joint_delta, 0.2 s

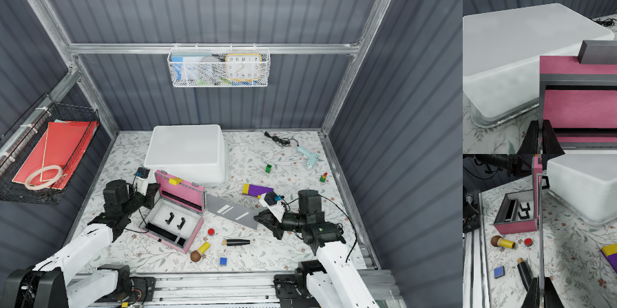R joints 6 40 26 -32 -53 -29, 175 -150 162, 33 84 -42, 89 -43 -16, 3. L joints -4 62 23 9 18 11, 323 229 132, 81 -37 -45, -42 -91 0, 3. Camera -133 -60 867, 64 0 -77, -2 -100 -1

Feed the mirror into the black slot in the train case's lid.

R504502506502502504497 L500500500500500500497
